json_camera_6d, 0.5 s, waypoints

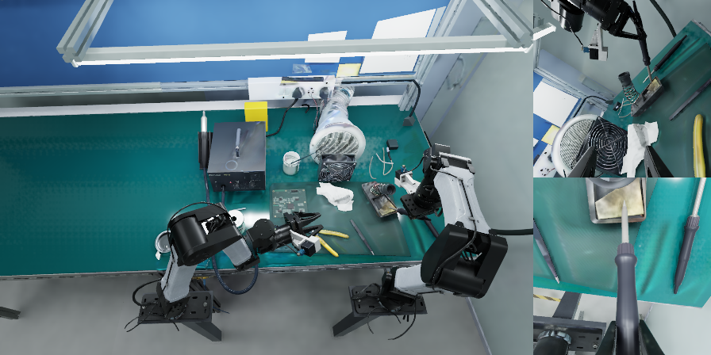R 437 111 876, 11 56 82, 95 -30 8, 18. L 151 131 877, 93 -33 19, 23 89 39, 40. Camera 943, -1 -56 -83
{"right": {"position": [0.437, 0.111, 0.876], "rotation": [-0.288, -0.771, 0.567, 0.952, -0.296, 0.080], "gripper": 0.018}, "left": {"position": [0.151, 0.131, 0.877], "rotation": [0.300, 0.321, -0.898, 0.230, 0.889, 0.395], "gripper": 0.040}}

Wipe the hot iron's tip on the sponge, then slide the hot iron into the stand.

{"right": {"position": [0.440, 0.108, 0.874], "rotation": [-0.285, -0.774, 0.565, 0.951, -0.303, 0.066], "gripper": 0.000}, "left": {"position": [0.151, 0.131, 0.877], "rotation": [0.301, 0.321, -0.898, 0.231, 0.889, 0.395], "gripper": 0.040}}
